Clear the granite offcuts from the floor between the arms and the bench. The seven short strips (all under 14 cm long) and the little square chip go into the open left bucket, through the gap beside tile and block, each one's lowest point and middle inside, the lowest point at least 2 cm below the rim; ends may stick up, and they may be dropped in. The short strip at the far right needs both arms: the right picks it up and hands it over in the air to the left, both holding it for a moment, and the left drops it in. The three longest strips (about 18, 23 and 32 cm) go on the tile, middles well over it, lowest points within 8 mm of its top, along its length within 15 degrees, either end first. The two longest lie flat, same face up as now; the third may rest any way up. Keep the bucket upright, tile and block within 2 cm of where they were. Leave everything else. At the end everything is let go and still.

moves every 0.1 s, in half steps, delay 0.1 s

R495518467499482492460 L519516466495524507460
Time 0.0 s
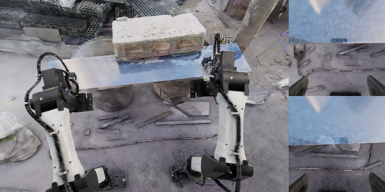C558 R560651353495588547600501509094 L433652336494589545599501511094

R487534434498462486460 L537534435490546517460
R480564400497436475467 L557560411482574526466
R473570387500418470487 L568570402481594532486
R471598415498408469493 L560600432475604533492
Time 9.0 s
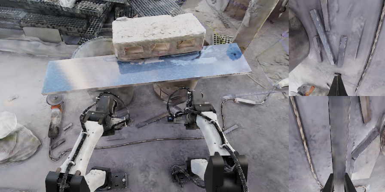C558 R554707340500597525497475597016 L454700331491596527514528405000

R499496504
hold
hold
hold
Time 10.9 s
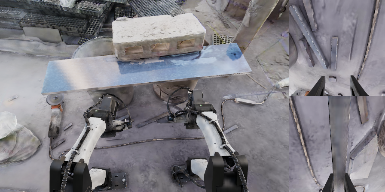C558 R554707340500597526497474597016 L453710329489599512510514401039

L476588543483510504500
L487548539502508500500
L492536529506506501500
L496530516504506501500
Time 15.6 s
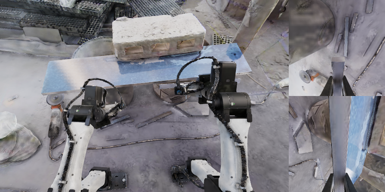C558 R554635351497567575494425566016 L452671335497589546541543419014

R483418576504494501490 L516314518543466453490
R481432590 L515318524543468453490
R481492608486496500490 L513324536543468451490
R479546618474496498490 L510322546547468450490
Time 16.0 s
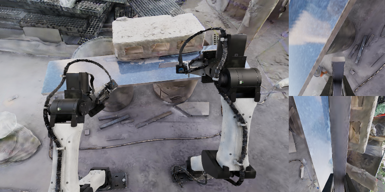C558 R553616363495560580493420559016 L451643341500577564561551439014

R482598602464496499490 L507332568550468446490
R486612589462498499490 L502342587552468445490
R487602563468498498490 L498364615552468443490
R487588549474498498490 L495372639557470441490
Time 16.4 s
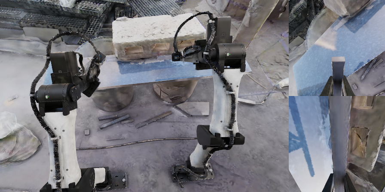C558 R552626378495571570492429570016 L449623354500563577580547462014

R487578539476498499490 L493388654559472442490
R487572537478498499490 L490390662562472444490
R487568533480498497490 L489402664564474446490
R488562527482498498490 L485406666566474447490
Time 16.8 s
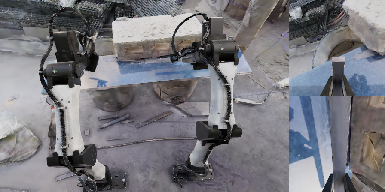C558 R551633381495577564492436576016 L445620380498553585594531483014

R489552521486498498490 L482422657563474450490
R491542521488498498490 L479430651563476454490
R491536521490498499490 L483432621558478462490
R491532521492498499490 L486442597551482467490
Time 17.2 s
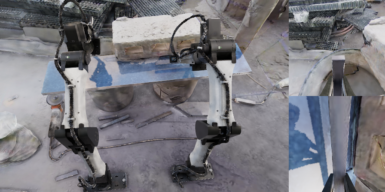C558 R551636382495579561491439578016 L442625405496540591599513499014

R491532521492498499490 L492426555543488478490
R491530519492498499490 L499406522540492485490
R491528519494500499490 L504398503538496491490
R494520513 L505400497535498493490
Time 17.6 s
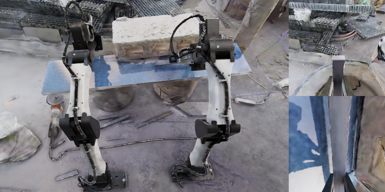C558 R550639383494580559491440580016 L440629416493535593600504506014

R497508508 L505406495531498494490
R501496508 L505410493529498494490
R503494508 L505418493527498496490
R503496506 L505434493522500499490
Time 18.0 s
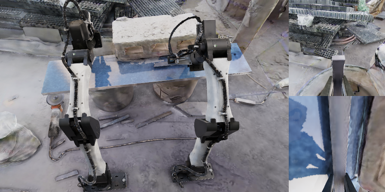C558 R549641384494582557490442581016 L440624416493529595600501507014

R503498505 L507458493514500500490
L507472491508502501490
L506478489
R500496498 L506484489
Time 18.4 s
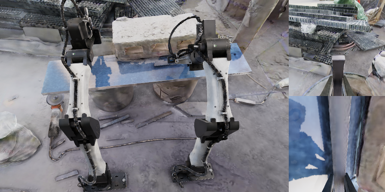C558 R550641385494581558491441580016 L439620417492523597600500508014

R501498496 L506486489
R501498496 L505492493
R501498496 L502500498
R501496496 L502508502
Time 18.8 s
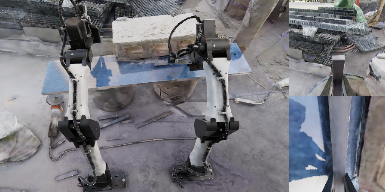C558 R550641385494581558491442581016 L440616415492520598600500508014

R501494496 L501512504
R501494496 L503510505
R501494496 L503512505
R501494496 L501512504
R500494498 L501510504
R500496498 L501510504
R500496498 L501510504
R500496498500498500515 L499510504496500499519
R501496496500500500515 L499510504496500499520
R500496498500500500513 L499510504496500499517
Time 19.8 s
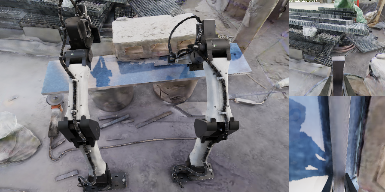C558 R550641385494581559491441580023 L440615415492520598600500508024

R501504496 L499518506
R501506496 L499524506494500499500
R501506496 L499522506
R501506496 L499520506
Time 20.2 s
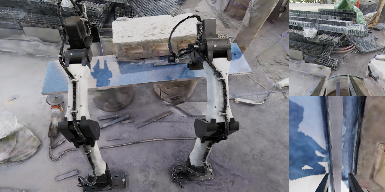C558 R550640385494580559491440580030 L440615415492519598600500508032

R501486490502500498516 L483522465491492491507
R502468482510500499516 L466524427486484484507
R498454453512498500508 L451516372487476474500
R492448424512498498500 L435476327496466471500
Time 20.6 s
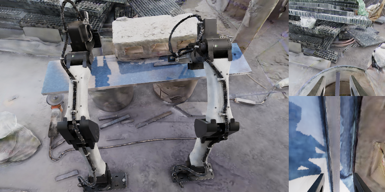C558 R550638384494579561491439579045 L439625412492530595600497509039

R483462389508496497500 L426454304502458468500
R474484365503494494500 L428458304504456468500
R471518361495494495500 L431494315501456466500
R472538369491494495500 L432532323493456463500
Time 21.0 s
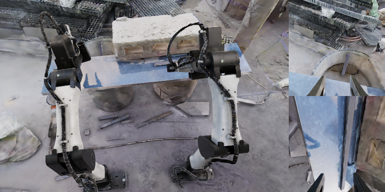C558 R546632366493576565487435575045 L429620384480533592595484526039

R473572389487496492500 L435552329489454462500
R471594405483496492500 L441556328489454460500
R469616433481498491500 L445564329489450460500
R467618463487500492500 L447572329490448458500
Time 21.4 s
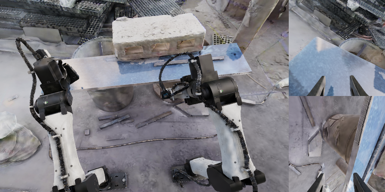C558 R540643345492582557479442579045 L419627358467543584583470548039

R465624489489502492500 L451596348486444454500
R461626503491502493500 L451618362485440449500
R458624512493502495500 L448642392481438445500
R455622516495502495500 L446656410482436443500
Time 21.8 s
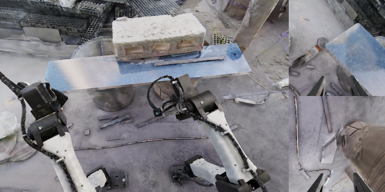C558 R534665339496589546472454584045 L408640334453556568556460572039

R455622520497500495500 L447660432482434443500
R453624522496500497500 L445664444482432443500
R450632525493500495500 L446668456481428445500
R448638527491500495500 L443668458479424447500
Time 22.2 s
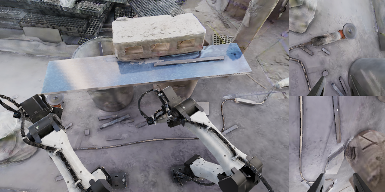C558 R528685339498591540468461586045 L399666325455578544518459590039

R445638531489498494500 L445664462479422451500
R447638533488498496500 L442660466478420455500
R445620549486496500500 L446656470479420461500
R443604561482494501500 L451654473479420465500
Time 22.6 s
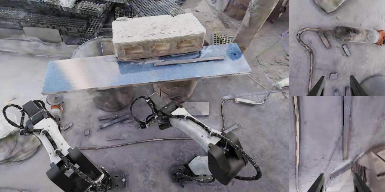C558 R520706342502595532464471589045 L392694321471594517475475594039

R450564568481492505500 L463628479480430473500
R452526572482490510500 L471604480483440479500
R471502550488492511500 L478550485489458492500
R485504518491492507500 L477510491496472501500
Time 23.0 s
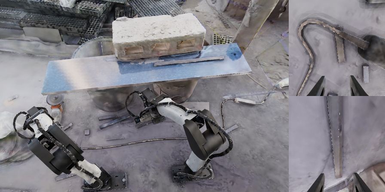C558 R513715353502597525463477590045 L388717320488599499445495583039

R500518488488492500500 L481488491499484508500
R502522484486492498500 L486488488497488506500
R504522484486494498500 L492492483495490503500
R504522484488494498500 L492492483494492503500
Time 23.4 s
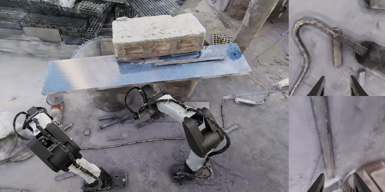C558 R511714356499597526462476589045 L386717321487599499439493579039

R506518487490496499500 L494494485494494503500
R505512491492498499500 L498494488
R507510491494500499500 L503496490
R505508493 L505498493
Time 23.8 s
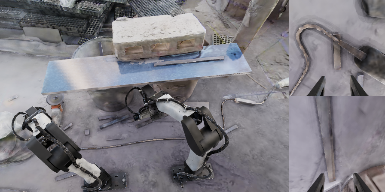C558 R511716355498597523460478589045 L384717320485599497437493577039

R505504493 L507498493
R505504493 L506498497
R505504493 L504498499
R505504495
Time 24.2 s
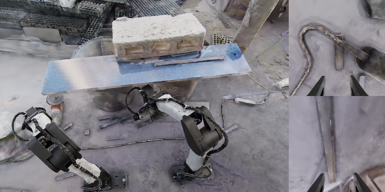C558 R511716355498597522460479589045 L385717319486599496437494577039

R505504495
R505504497
R503502496
hold
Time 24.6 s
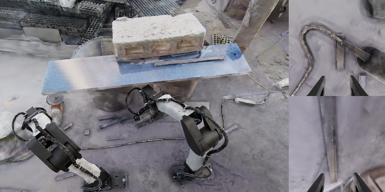C558 R512717354498598521460480590045 L385717318486599495437495577039

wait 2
R500524498486498498500 L494522501502496500500
R501548496472498496500 L486544500502492500500
R501558496468498496500 L486556500502492500500
R494544501476496499500 L488566500500492498500
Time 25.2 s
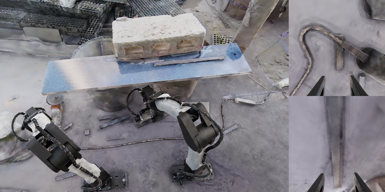C558 R513723353501599512460490591045 L384717319485599496436494576039

R489520505485496504500 L496562499
R487508508491496505500 L498554500
R488506511495498505500 L500546498
R489506509 L500544498
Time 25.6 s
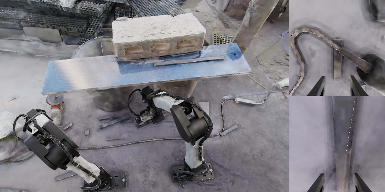C558 R513729352502600502460499592045 L383722319485599496434493575039

R489504509 L503544496
R489506509499498504500 L503544496
R489506509 L505544495
R489504509 L505546495
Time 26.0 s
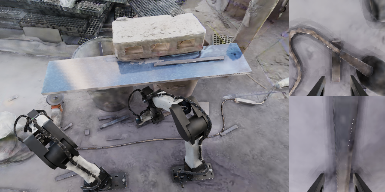C558 R513730352502600501460500592045 L382724319485599496434493575039

R489504509 L505542495
R489504509 L505538495
R489504509 L507534495
R489504509 L507534493
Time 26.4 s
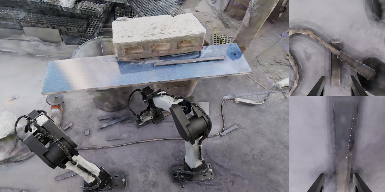C558 R513730352502600501460500592045 L382725319485599496434493575039

R491504509 L507534493
R493504505 L507528495
R495504503 L502516498
R497504504 L500504502
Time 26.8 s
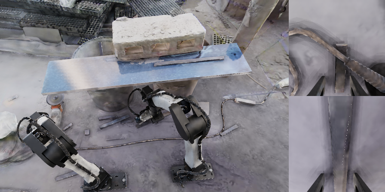C558 R512730353501600500459500591045 L383728318487599495434495575039

R497504504 L502504500
R497504504 L502506500
R498504502 L502504500
R498504502 L502504500
R500504502 L502506500
R498504502 L502506500
R498504502 L502504500
R500504502 L502506500
R500504502 L502506500
R500504502500500500460 L502504500500500500461
R498504502500500500460 L502504500500500500461
R502504498500500498476 L502504500500500500483
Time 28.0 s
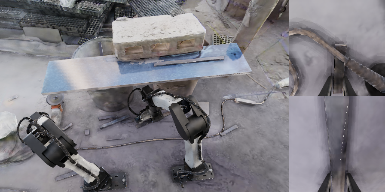C558 R512730353500600501459499591021 L383728318486599495434494575015

R502504498500500498483 L502504498500500498489
R502504498500500498483 L504504499500500498489
R502504498500500498483 L504504499500500498489
R502494500 L511502491
R502484500 L521500483
R503472494502500498490 L530494474
R503458490506500499490 L537486467
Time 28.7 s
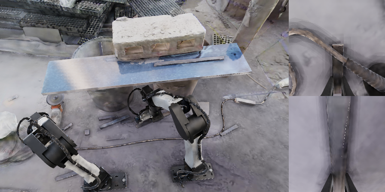C558 R512730353500600500459500591018 L383728318484599497434492574012

R504450470518500504490 L539462469498506498490
R507442452529502508490 L534438476502512502490
R518420444542504514490 L526402489507520509490
R516398460556506520490 L518372502512530518490
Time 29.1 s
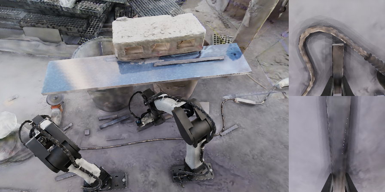C558 R514728346499600502458498591018 L387726314484599497434492575012

R527368492561512523490 L523346509515542524490
R539350507560514520490 L530332514516554529490
R552338519554516516490 L533318523518562533490
R571340514545518510490 L535308535521568537490
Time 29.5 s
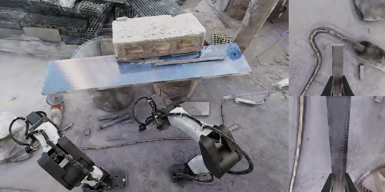C558 R517711341486595527461470587018 L389706314471596507448478582012

R585342510536518505490 L538306544521572539490
R583334512534514503490 L544310545521574541490
R579328511534512503490 L550314547520574543490
R578328505532510502490 L554314548520574543490
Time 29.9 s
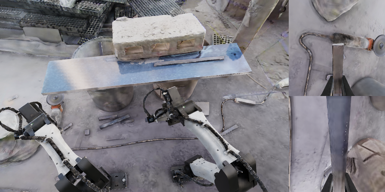C558 R527689345485589543471454584018 L392680319459587527479462590012

R577332497530510502490 L557312554520574547490
R572332492530508502490 L560310559521574549490
R566334489530506502490 L567314570521572551490
R564334489530506504490 L570318574521572551490
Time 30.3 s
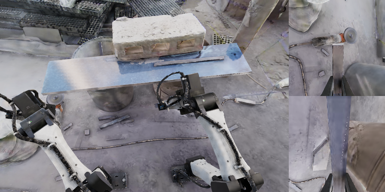C558 R539665350487582556479443579018 L397656328454575547516455588012

R559338496528506504490 L570330593521570553490
R556348502524506501490 L566346606519568551490
R553354511522506501490 L563374628515564549490
R553356513522508501490 L557384641519560551490
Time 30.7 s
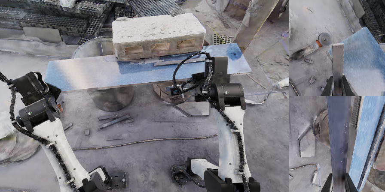C558 R550640355490574567485432572018 L406636342458562566552456574012

R556378532518508501490 L556392651523556552490
R560402549512508502490 L553394655525552552490
R552474562494506499490 L553396659529548553490
R543532567480504499490 L553400659531546553490
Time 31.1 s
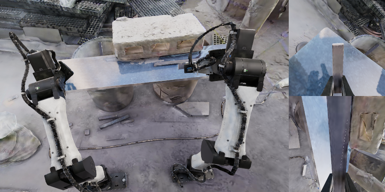C558 R562623367495568573490427567018 L415632367470557576577467555012

R521570541472500498490 L557414655531544551490
R513564524478500499490 L559422654531542551490
R504538501488500498490 L565438642529542551490
R503522496492502497490 L566450632528542548490
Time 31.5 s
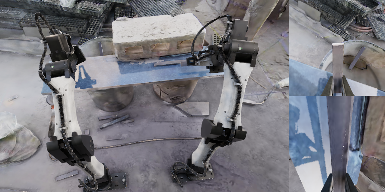C558 R566637378493580559490440580018 L423633392480551583592480535012

R500508498499502496490 L560454605526536544490
R500504500499502496490 L555450584527532538490
R501496496 L541432550528524528490
R503488494505504495490 L528412528531516521490
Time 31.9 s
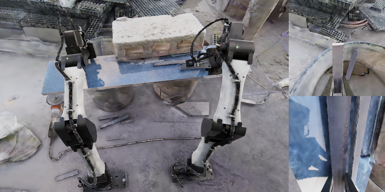C558 R566642378492584554491445583018 L430642408486551585598494520012

R503484492507504495490 L520402515532512515490
R503484492507504495490 L519402511531510510490
R503484492507504495490 L519408509529510510490
R503484492507504495490 L519410509527508508490
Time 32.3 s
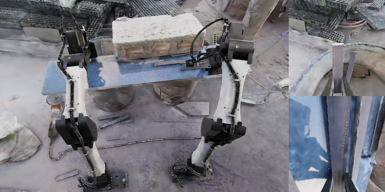C558 R566642379492584554490445583018 L431641410486548586599498517012

R503484492506504497490 L517424508523508507490
R503484492505504497490 L514448504518506504490
R501484492505504497490 L508476501510504503490
R501484492505504497490 L504492499
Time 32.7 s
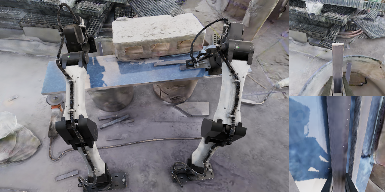C558 R566642379493583555490445583018 L432631411487538591599500514012

R501484492 L505500497
R501486494 L505504495
R497486495 L505504495
R497488495 L503502494
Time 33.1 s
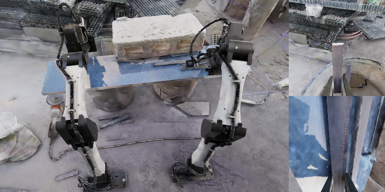C558 R567642378496583555491445583018 L432631412487537592599501514012

R496492497 L501496494
R496494499 L501494492
R498496502 L501494494
L501494494
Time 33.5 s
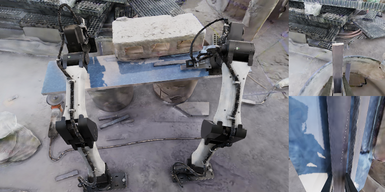C558 R567641377496583556491444582018 L432631412488538592599500513012

L500494498
hold
hold
hold
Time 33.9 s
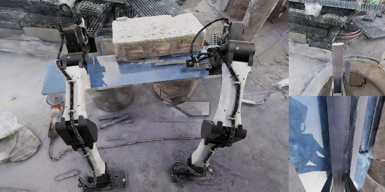C558 R567640378496582556491443582018 L433631411488538592599500513012

R498504502
R498504502
R498504502
R498504502498498502516 L498500500500500498520
R498504502498498502516 L498500500500500498520
R498506500498498502514 L498500500500500498516
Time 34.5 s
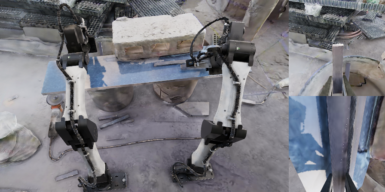C558 R567639378496582557491443581026 L433631411488538592599500513022

R500512500
R500514500
R502514500
R503492490502500500507 L487496460495492493513
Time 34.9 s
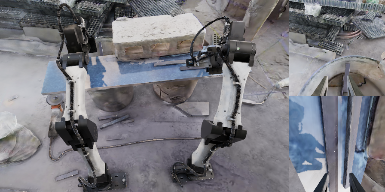C558 R567638378495581558491442581033 L433631411488538592599500513031

R504472482508500499507 L477492422489486488513
R487462450510496497500 L465492372485478480507
R465452414513494496500 L453498342481472475500
R438464378511490493500 L443516329478466473500
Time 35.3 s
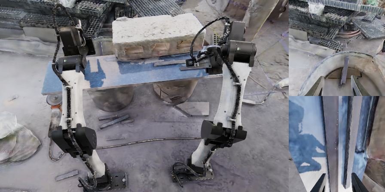C558 R566638376494581558491442581039 L432626400487539591599495516043

R419478359507486493500 L445534331472464472500
R409512370501486494500 L450556338468464469500
R416538393495492493500 L452570340466464467500
R415570426489496492500 L454582336464462467500
